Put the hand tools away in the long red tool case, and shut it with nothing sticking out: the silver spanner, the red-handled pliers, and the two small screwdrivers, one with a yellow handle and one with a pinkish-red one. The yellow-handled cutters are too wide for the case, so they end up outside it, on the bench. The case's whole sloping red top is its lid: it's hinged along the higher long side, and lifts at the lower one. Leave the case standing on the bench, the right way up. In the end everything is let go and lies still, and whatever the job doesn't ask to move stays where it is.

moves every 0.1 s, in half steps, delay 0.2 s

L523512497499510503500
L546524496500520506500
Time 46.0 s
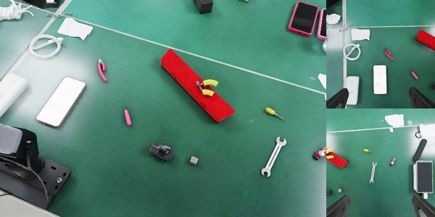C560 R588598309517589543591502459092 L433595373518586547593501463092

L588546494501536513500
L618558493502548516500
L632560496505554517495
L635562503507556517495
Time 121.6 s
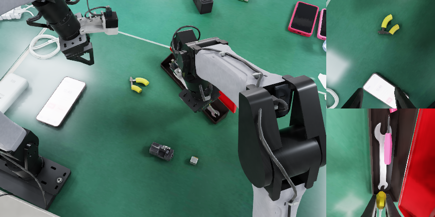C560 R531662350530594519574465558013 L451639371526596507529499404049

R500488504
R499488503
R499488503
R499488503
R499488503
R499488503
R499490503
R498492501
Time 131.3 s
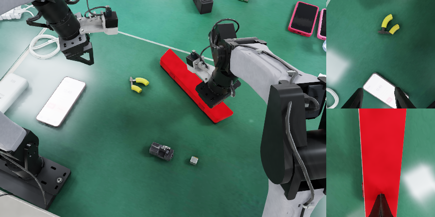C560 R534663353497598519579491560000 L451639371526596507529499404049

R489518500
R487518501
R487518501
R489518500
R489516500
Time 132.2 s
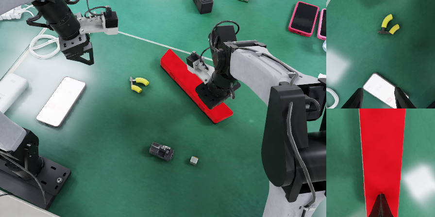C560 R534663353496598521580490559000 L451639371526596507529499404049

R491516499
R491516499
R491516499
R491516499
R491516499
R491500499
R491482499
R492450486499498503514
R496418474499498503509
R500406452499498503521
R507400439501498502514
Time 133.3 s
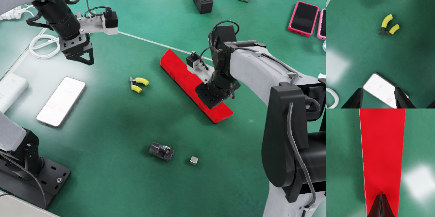C560 R533662352496598520580491560010 L451639371526596507529499404049

R510414425499498503525
R514442408494500500516
R515462403489500500523
R516464407489500500515
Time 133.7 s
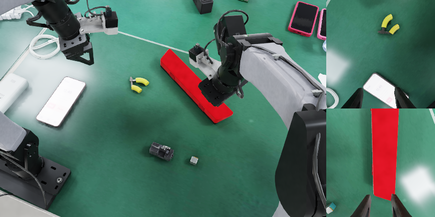C560 R534648345495597526580488559039 L451639371526596507529499404049

R514466427492500501513
R511470442492500501506
R508482460492500501500
R506490467492500501500
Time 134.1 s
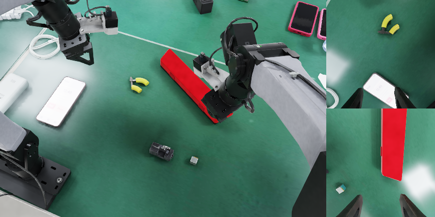C560 R535644336496597525580488560059 L451639371526596507529499404049

R507494474492500501500
R505490476492500501500
R504488479494500502500
R504488479
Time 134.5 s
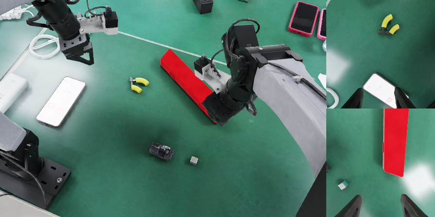C560 R536644334496597523579489560059 L451639371526596507529499404049

R502488484
R500492489
R500496494
hold
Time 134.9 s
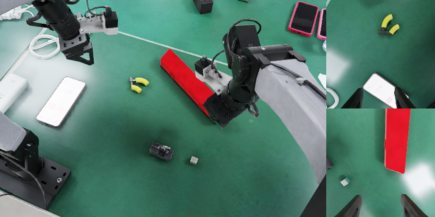C560 R536643332495598522579490560059 L451639371526596507529499404049

R500498504
R500498506
R502498506
R502496506
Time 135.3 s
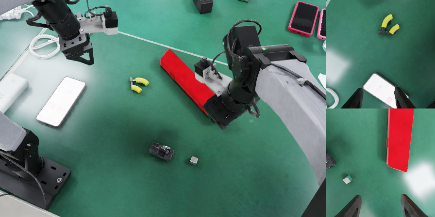C560 R535643331495598520579492560059 L451639371526596507529499404049

R500496506
R500498506
R500498506
R500498504
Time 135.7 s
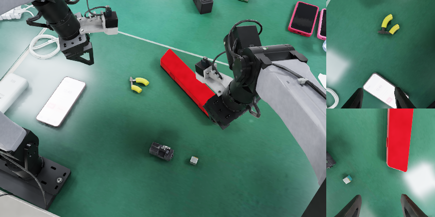C560 R536643331495598520579492560059 L451639371526596507529499404049

R500498504
R500498504
R500498504
hold
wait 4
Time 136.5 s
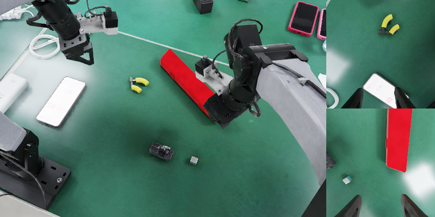C560 R536643331495598521579491560059 L451639371526596507529499404049

hold
hold
hold
hold
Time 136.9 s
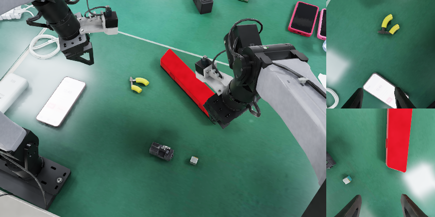C560 R536643331495598521579491560059 L451639371526596507529499404049

done
